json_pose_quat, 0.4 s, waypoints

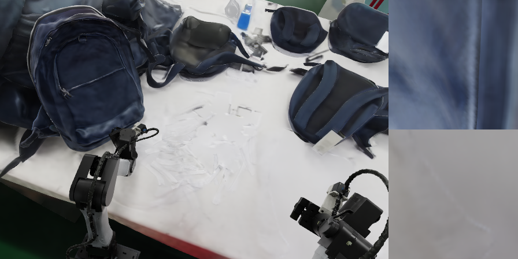R 257 -342 321, 48 -11 -87, -25 -97 -2, 93. L 444 402 88, 63 70 -33, -17 -29 -94, 10. Camera 2 1 1014, 51 7 -86, 28 -95 9
{"right": {"position": [0.257, -0.342, 0.321], "rotation": [0.023, 0.959, -0.126, 0.252], "gripper": 0.093}, "left": {"position": [0.444, 0.402, 0.088], "rotation": [0.534, -0.769, 0.269, -0.226], "gripper": 0.010}}

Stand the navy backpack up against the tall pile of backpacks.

{"right": {"position": [0.257, -0.341, 0.321], "rotation": [0.022, 0.960, -0.121, 0.252]}, "left": {"position": [0.443, 0.405, 0.080], "rotation": [0.534, -0.770, 0.270, -0.220], "gripper": 0.000}}
